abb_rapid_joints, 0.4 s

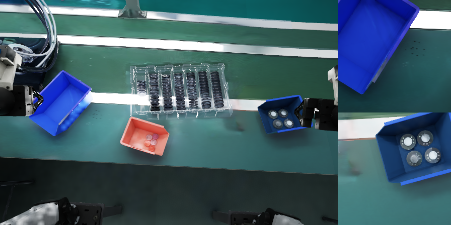R joints -14 78 97 -84 -6 -10, 276 -361 294, 43 0 -90, -4 -100 -1, 93. L joints 12 77 98 -84 7 8, 274 345 302, 46 -2 -89, 3 -100 4, 47. Camera 55 -9 803, 38 2 -93, 5 -100 0
T_ROB_R: MoveAbsJ [-13.5,78.2,97.2,-84.0,-5.5,-10.3], vmax, fine, tool0;
T_ROB_R: g_MoveTo 93.2;
T_ROB_L: MoveAbsJ [11.6,77.1,97.8,-84.2,6.5,7.7], vmax, fine, tool0;
T_ROB_L: g_MoveTo 46.9;

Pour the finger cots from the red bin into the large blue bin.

T_ROB_L: MoveAbsJ [1.5,78.7,85.1,-76.8,17.3,-34.5], vmax, fine, tool0;
T_ROB_L: g_MoveTo 39.5;
